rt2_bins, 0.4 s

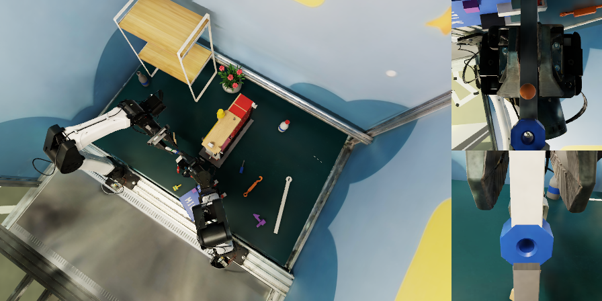R 230 72 101, 28 95 -13, 95 -26 18, 10. L 225 99 174, -19 -90 -39, 94 -28 18, 27. Camera 183 -180 1007, 18 11 -98, 53 -84 1

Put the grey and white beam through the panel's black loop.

0 128 128 128 128 127 128 255 128 132 132 185 114 141 178
